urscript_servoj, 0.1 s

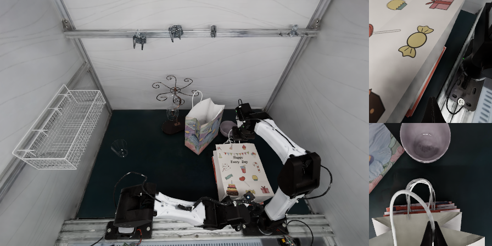R joints 12 100 89 -62 8 13, 386 -243 171, 33 -7 -94, -3 -100 6, 3. L joints -91 106 68 -8 -23 -20, 61 -179 118, 38 -65 -66, -87 -49 -1, 0. Camera -124 65 890, 65 -2 -76, -2 -100 1
servoj([0.2160, 1.7448, 1.5512, -1.0778, 0.1318, 0.2184]) # right
rq_move(247) # right
servoj([-1.5892, 1.8418, 1.1946, -0.1447, -0.3965, -0.3535]) # left
rq_move(255) # left

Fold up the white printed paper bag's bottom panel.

servoj([0.2214, 1.7126, 1.4303, -0.9883, 0.1507, 0.2171]) # right
rq_move(255) # right
servoj([-1.5336, 1.8433, 1.2150, -0.1706, -0.3289, -0.3020]) # left
rq_move(254) # left
